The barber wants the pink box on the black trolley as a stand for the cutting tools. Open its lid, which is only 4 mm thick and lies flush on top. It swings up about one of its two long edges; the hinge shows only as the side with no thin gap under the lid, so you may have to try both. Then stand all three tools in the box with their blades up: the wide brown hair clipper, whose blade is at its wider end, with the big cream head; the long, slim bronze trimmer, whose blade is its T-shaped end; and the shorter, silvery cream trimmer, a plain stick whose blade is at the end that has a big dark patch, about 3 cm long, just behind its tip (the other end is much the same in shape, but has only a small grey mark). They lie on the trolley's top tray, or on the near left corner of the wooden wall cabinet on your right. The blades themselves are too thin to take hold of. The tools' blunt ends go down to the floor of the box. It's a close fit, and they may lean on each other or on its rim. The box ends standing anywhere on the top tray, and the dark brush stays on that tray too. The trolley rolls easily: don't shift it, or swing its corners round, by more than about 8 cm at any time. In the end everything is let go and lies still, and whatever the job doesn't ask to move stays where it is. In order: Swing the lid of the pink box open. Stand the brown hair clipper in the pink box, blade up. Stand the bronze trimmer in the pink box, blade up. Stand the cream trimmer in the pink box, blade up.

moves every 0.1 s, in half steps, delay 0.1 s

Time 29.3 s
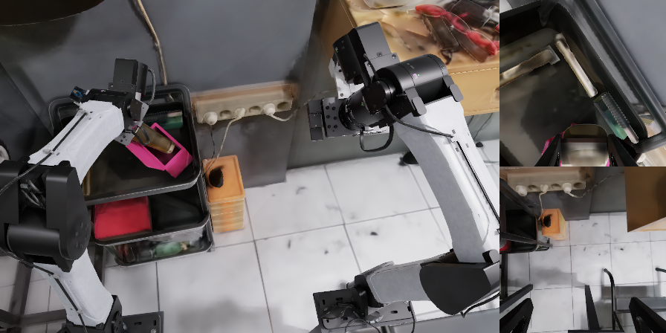C559 R546639353493589545599500515094 L428678384465581548539466585044

L467580526485448463500
L468598525483444461500
L477610520481446462500
L496610508480458465500
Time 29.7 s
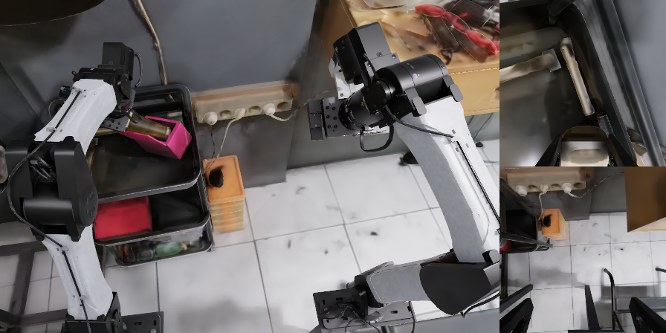C559 R546639353493589545599500515094 L419682392466586538516465592044

L509606503481468468500
L522602508484476472500
L526602514487480473500
L529600518491482473500
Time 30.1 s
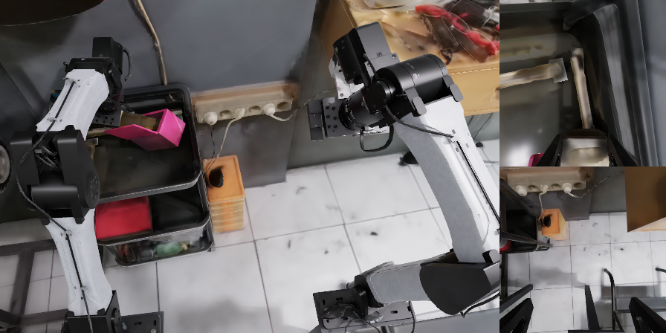C559 R546639353493589545599500515094 L414685394466589529502469595044

L532596519494484477500
L530596521497482478500
L530596526497482478500
L534586526497486478500
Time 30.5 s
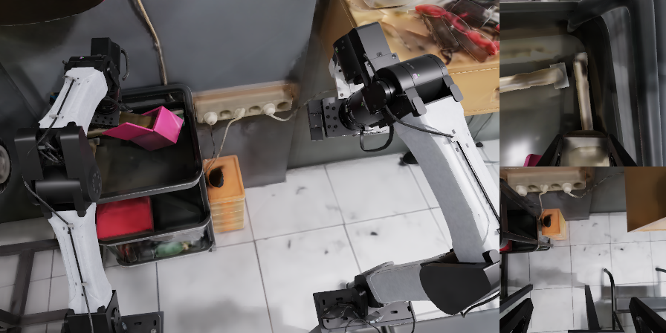C559 R546639353493589545599500515094 L412689395468591526496472596044

L538582525499488479500
L537580523500488481500
L537578523502488482500
L539578523502488482500
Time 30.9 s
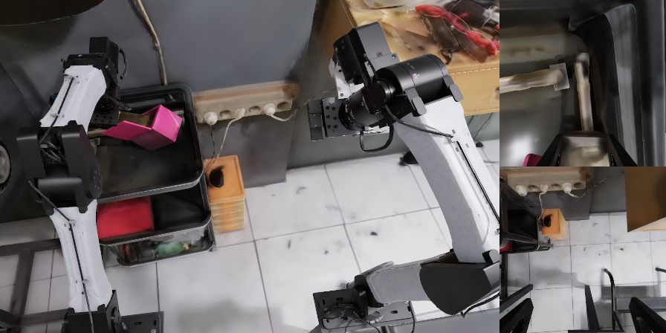C559 R546639353493589545599500515094 L411690395469592523495474596044

L539576523502488482500
L539578523502488482500
L539578523502488482500
L539576523502488482500
